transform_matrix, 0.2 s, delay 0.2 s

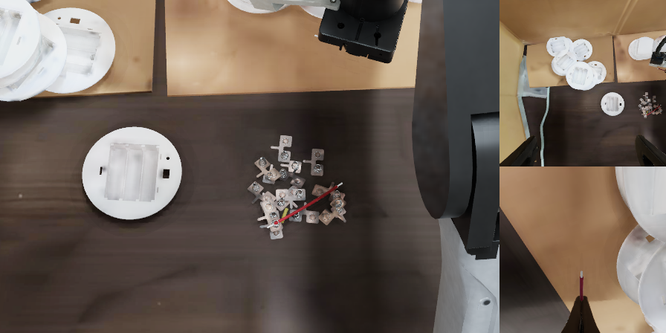R 397 -110 33, 1 0 -100, 96 -29 1, 2. L 279 197 324, 50 2 -87, 0 -100 -3, 93. Camera -1 -1 712, 38 -1 -93, 0 -100 1
right matrix: 0.293 0.956 0.015 0.397 0.956 -0.293 -0.001 -0.110 0.003 0.015 -1.000 0.033; gripper: 0.002
left matrix: 0.867 -0.004 0.498 0.279 -0.016 -1.000 0.020 0.197 0.498 -0.025 -0.867 0.324; gripper: 0.093

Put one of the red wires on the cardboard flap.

right matrix: 0.261 0.965 -0.010 0.395 0.965 -0.261 -0.002 -0.110 -0.005 -0.009 -1.000 0.017; gripper: 0.017
